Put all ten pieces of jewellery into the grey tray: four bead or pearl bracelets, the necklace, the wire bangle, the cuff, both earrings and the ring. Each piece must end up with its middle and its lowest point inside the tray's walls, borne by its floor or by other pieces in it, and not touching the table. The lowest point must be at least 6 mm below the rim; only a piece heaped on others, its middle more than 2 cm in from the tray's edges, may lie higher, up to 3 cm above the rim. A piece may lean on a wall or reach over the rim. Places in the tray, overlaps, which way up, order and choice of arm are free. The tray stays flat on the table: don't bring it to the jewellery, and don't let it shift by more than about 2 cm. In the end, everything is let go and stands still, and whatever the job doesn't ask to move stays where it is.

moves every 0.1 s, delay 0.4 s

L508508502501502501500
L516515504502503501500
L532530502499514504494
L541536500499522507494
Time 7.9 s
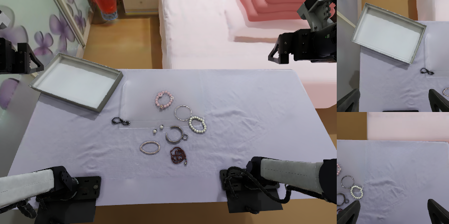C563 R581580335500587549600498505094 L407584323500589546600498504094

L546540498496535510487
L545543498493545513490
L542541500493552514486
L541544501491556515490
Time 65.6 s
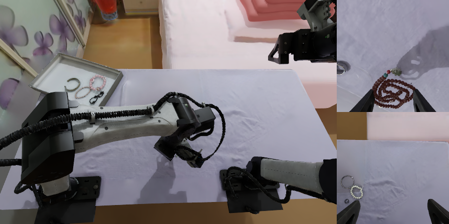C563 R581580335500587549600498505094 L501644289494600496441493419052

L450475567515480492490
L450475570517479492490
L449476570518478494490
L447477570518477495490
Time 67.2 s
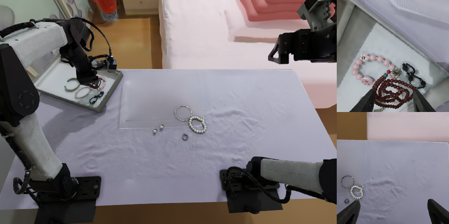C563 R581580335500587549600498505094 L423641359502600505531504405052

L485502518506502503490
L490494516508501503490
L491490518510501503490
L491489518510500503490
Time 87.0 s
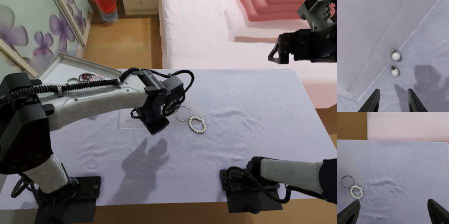C563 R581580335500587549600498505094 L488644306498600500562501421038

L505514503502500498500
L504523502
L503528501
L501525501501500500500
L501520501
L501512502501500499500
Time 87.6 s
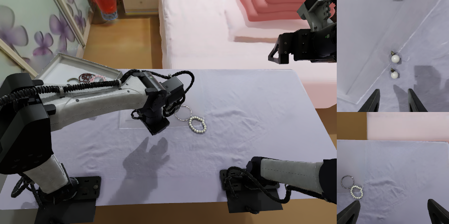C563 R581580335500587549600498505094 L489646306499600501562501421038

L500508501
L500504501
L499503501
L499502501
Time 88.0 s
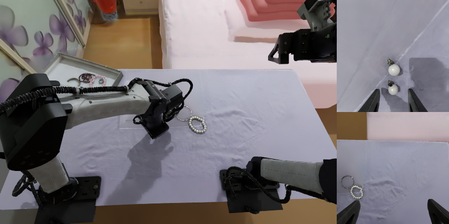C563 R581580335500587549600498505094 L489653305498600500561501421038

hold
hold
L499502500
hold
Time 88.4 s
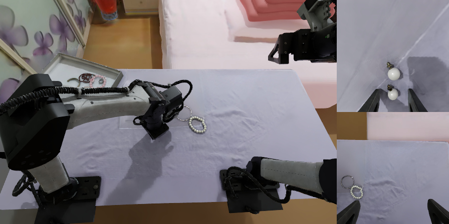C563 R581580335500587549600498505094 L489654306499600501561501421038

hold
L499501500499500501461
L499501500499500501462
L498501500500500501482
L499501500499500501491
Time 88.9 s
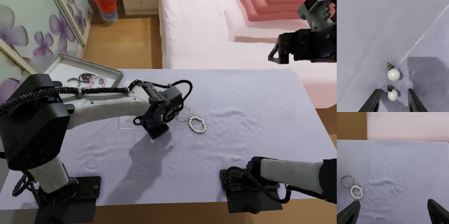C563 R581580335500587549600498505094 L489655306499600501561501421038

L499501500499500501492
L499501500499499501491
hold
hold
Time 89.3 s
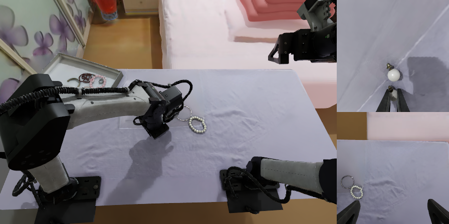C563 R581580335500587549600498505094 L489655306499600501561501421009

hold
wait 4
L495487496499500502491
L490474493497500504491
L481453500498497503491
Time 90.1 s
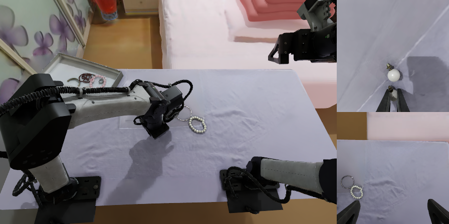C563 R581580335500587549600498505094 L489655306499600501561501421009

L476434510500495501491
L458439526502481498491
L440448538504468496491
L428465539504453497491
L427478534503444499491
L432486526501440500491
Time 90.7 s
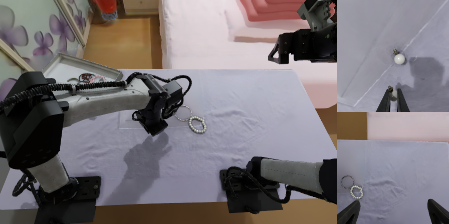C563 R581580335500587549600498505094 L485647307495600497564501423009

L437486524501437500491
L439485525502435500491
L439484525502434500491
L436484529503434500491
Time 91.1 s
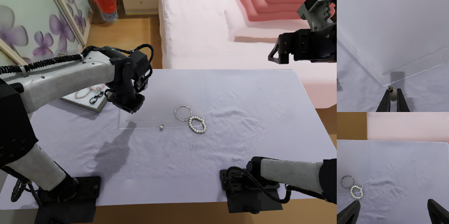C563 R581580335500587549600498505094 L464640322497600498592502462009

L433484535503435501491
L433492540503446500491
L433498540503456500491
L449511531503473501491
